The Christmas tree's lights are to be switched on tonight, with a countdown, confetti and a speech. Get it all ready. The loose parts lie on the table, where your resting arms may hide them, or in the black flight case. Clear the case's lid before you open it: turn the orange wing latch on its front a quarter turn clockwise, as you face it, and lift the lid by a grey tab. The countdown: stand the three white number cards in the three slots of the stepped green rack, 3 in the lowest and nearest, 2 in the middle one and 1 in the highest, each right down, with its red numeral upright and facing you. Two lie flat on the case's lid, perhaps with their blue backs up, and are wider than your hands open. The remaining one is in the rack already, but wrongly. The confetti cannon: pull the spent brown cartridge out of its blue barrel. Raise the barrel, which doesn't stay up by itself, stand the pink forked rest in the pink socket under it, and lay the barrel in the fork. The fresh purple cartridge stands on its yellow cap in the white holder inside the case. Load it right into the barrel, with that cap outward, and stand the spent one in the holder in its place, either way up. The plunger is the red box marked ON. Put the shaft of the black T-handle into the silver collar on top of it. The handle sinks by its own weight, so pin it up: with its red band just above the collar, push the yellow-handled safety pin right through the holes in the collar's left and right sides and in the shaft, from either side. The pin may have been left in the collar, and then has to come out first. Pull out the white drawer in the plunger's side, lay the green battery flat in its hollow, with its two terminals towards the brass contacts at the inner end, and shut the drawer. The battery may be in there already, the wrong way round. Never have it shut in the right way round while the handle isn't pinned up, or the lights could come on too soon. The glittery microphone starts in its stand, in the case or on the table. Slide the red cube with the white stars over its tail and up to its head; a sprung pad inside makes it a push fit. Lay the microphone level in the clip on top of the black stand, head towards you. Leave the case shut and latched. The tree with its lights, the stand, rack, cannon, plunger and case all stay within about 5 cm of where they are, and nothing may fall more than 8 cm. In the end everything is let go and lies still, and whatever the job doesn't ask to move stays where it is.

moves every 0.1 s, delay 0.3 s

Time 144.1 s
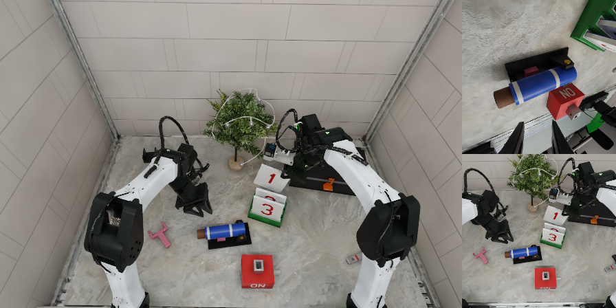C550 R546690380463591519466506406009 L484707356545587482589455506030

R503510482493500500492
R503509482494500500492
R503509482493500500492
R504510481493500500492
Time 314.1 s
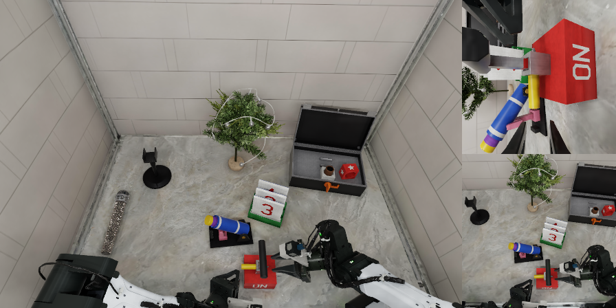C550 R533710316409541504496500400035 L508714313551544574497587451026

R528524500502501481500 L503495500
R530536504505499474500 L501498500
R524541502503496473500
R519542500500494475500
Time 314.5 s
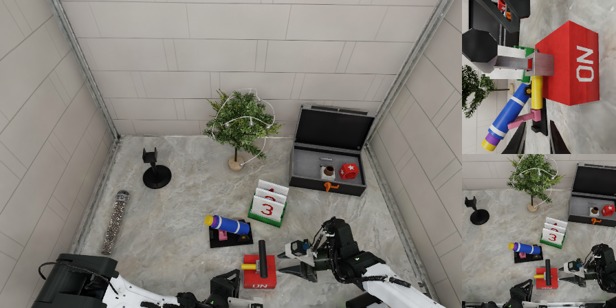C550 R540712317412548507492500400037 L509713313551543575500587451026

R510533496498494483500
R501521497498495491500
R496508498500496496500
R495502500
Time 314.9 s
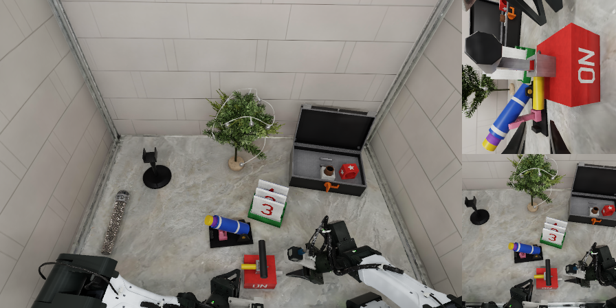C550 R547726317427568504494500400037 L509713313551542575500587451026

R497499500
R498499499
R498499498
R498499497
